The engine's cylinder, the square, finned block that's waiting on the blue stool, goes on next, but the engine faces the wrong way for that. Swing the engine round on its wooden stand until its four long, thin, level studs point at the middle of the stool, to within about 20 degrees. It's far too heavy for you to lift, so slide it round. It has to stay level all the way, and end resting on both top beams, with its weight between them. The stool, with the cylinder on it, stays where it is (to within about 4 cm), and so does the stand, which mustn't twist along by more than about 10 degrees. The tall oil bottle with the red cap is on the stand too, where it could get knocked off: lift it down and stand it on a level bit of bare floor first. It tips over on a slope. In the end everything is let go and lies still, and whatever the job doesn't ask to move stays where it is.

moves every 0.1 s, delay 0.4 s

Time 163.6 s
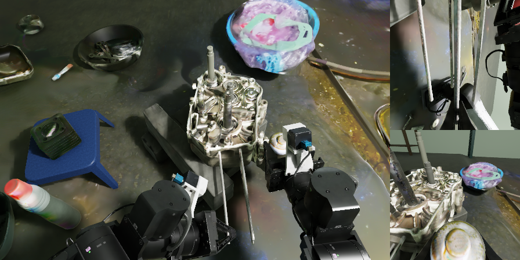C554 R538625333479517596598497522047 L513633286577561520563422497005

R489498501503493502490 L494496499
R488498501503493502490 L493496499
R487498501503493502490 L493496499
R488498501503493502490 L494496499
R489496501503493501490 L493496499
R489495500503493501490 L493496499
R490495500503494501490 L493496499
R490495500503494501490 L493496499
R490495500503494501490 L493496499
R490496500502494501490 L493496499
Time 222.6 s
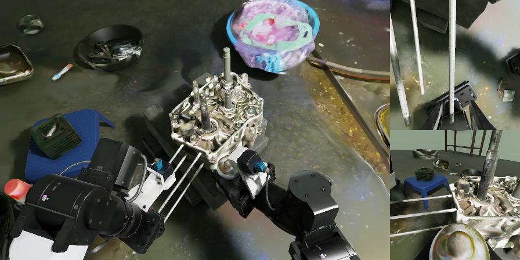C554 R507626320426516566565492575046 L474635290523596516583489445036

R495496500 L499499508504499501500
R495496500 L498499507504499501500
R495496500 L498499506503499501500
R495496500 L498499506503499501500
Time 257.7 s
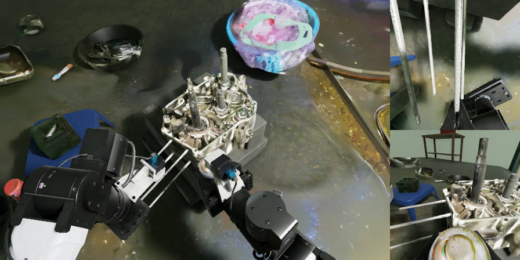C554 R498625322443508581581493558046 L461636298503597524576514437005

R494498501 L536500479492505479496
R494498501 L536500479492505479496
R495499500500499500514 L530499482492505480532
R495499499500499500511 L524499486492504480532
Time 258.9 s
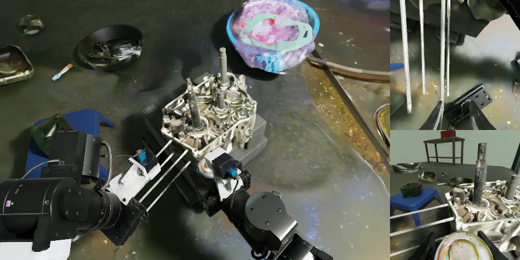C554 R497623322441504581581498559056 L465629296523593528578499438036

R497516495502488492500 L482509508495504502500
R496516494502488492500 L479516513493505503500
R496516495503488492500 L478521517491506503500
R496516495503487492500 L476524520490506503500
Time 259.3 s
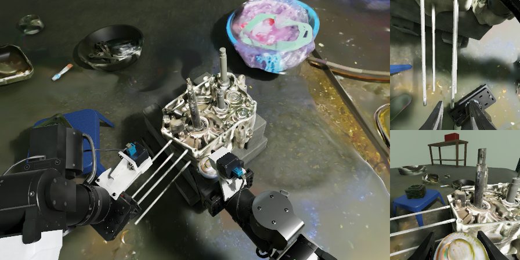C554 R498622322436502577577499564056 L462624297524591534579503438036

R496517495503487492500 L480530519489506503500
R496516494503487493500 L484535516489505504500
R496516493503490493500 L490540513488505504500
R496516494502494493500 L492543509488504505500
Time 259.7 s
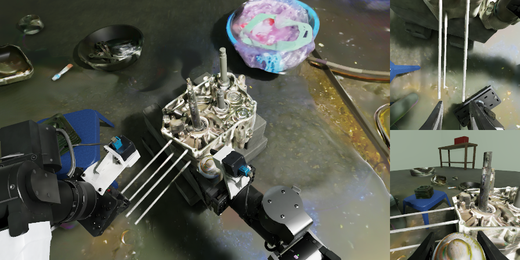C554 R497622321428499569569499572056 L458621300524590536579504438036

R498515496501497493500 L493544507486503505500
R500516499501499492500 L491540505487501505500
R501518500500501492500 L489539504487500506500
R501518501500501492500 L489539503487500506500
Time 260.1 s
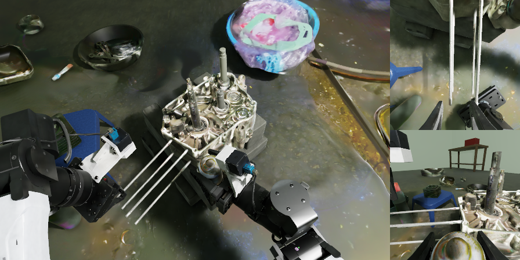C554 R496622320421497561561497579056 L456624304525591533577502436036

R501517501499502493500 L489540502487500506500
R501515501498501494500 L489541502487500506500
R501511501498501496500 L489541502486500506500
R501508501 L490539502487501506500
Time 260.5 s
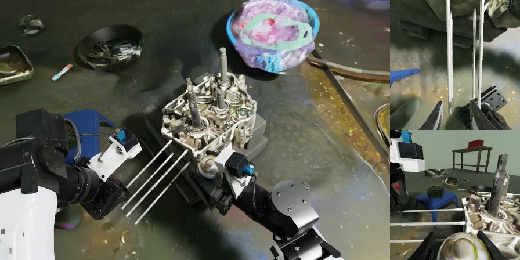C554 R496622320420497560560495580056 L457627306525592531576501435036

R500504500 L489536501487501506500
L489534499488501506500
L489533498488500506500
L489533498488501506500
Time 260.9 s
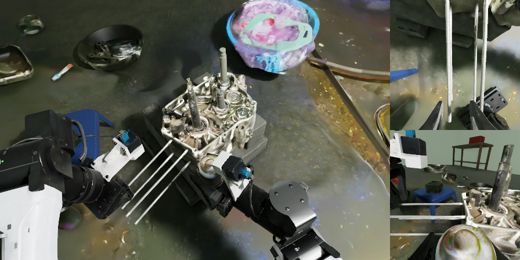C554 R496625320420501560560492580056 L457630306525592529576500435036

L489533498488501506500
L490528498490501505500
L492519497494501504500
L495509497497501503500
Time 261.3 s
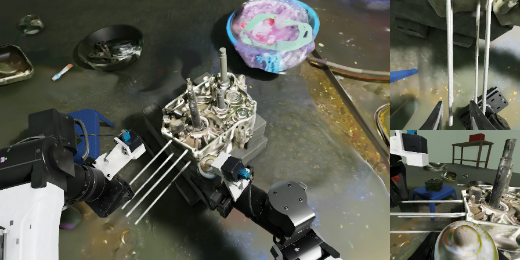C554 R496626320420502560560492580056 L457631307524593528576500435036

L498504498
L499502498
L501502498
L501501499
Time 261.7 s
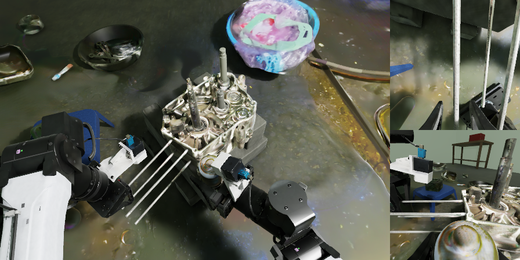C554 R496626320420502560560492580056 L455637306521596520576497435036

hold
hold
hold
hold
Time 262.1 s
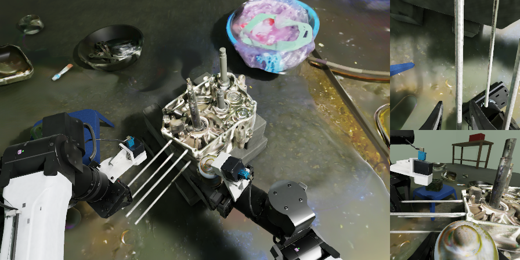C554 R496626320420502560560492580056 L454638306520596520576498435036

hold
R500498503501500500460 L502500499500500499464
R500497506501500500460 L503501498500500499464
R497497504500498500460 L504501498500500499484
R496496502501498501460 L502502499
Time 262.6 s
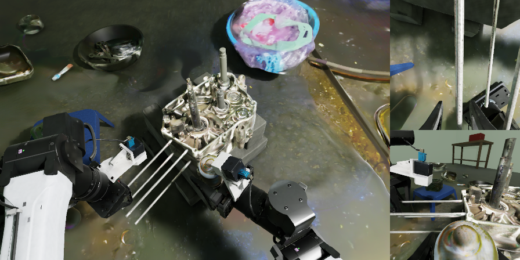C554 R496626320420502560560493580056 L454638307520596519576498435036

R496494502501498501460 L502501500
R497495502 L502501500
R496495502 L502501500
R496495502 L502501500
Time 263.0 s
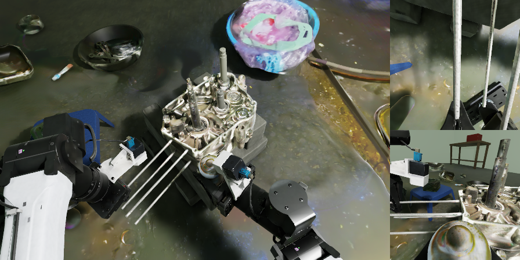C554 R497626321422502562562492578046 L455638306521596519576496436004

R497495502 L502501500
R497495502 L502501500
R497494502 L502501500
R497495502 L502501499
R497495502 L502501499
R497495502 L502501499
